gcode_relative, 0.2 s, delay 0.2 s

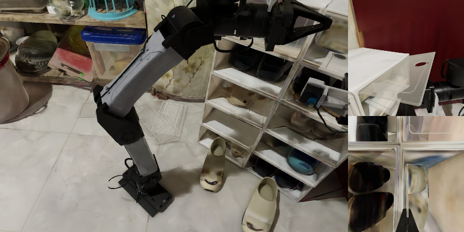R 313 -20 502, 83 55 -9, 9 3 100, 2. L 253 66 608, 48 -88 7, -88 -48 2, 0. Camera -196 5 786, 50 45 -74, 67 -74 0

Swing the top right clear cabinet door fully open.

T1 G91 G1 X-5.6 Y3.5 Z-1.5 A0.0 B-0.3 C-0.3 S0.0
